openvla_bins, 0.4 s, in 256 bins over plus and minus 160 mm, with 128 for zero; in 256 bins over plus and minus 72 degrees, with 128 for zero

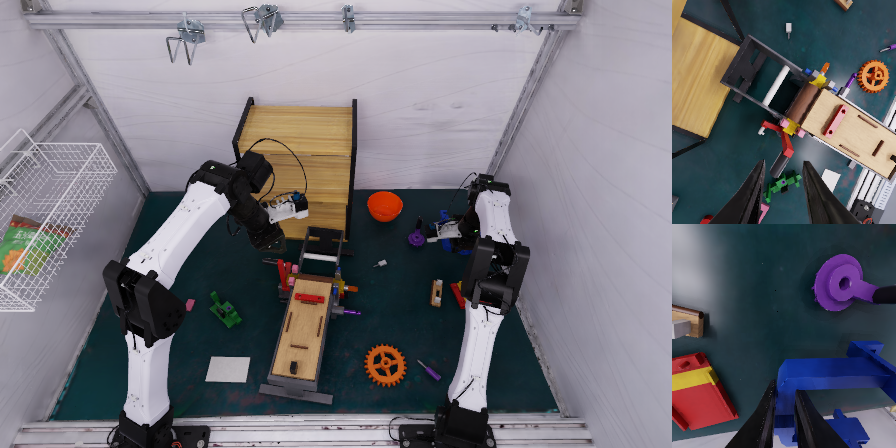R 347 66 1027, -10 57 82, 0 -82 57, 19. L -136 45 839, 38 54 75, 37 65 -66, 39. Camera 873, 0 -66 -75

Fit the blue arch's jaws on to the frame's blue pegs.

108 87 76 143 155 148 0 133 113 130 104 118 83 110
